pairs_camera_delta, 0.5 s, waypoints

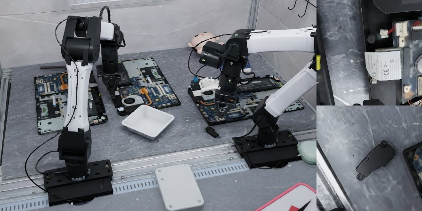R 206 13 1305, -12 81 57, 17 -55 82, 55. L -176 -69 1511, -3 73 68, 98 -12 18, 24. Camera 880, 0 -81 -58

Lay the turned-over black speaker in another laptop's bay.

R: position x=-3 y=+19 z=+2 rotation rx=+1.5 ry=+36.0 rz=+25.3 grip=+1 | L: position x=+11 y=+19 z=+16 rotation rx=-0.3 ry=-0.6 rz=-0.3 grip=-6
